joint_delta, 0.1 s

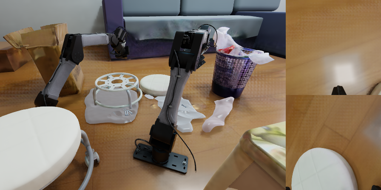R joints -9 123 121 -45 -18 29, 571 -317 209, 68 22 -70, -30 -78 -54, 92. L joints -15 135 131 -37 -11 -29, 625 142 183, 77 -1 -64, 19 -95 25, 0. Camera -361 -340 488, 81 29 -50, 34 -94 0

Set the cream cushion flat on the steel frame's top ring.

R523563533542479614500 L513560542573609592500
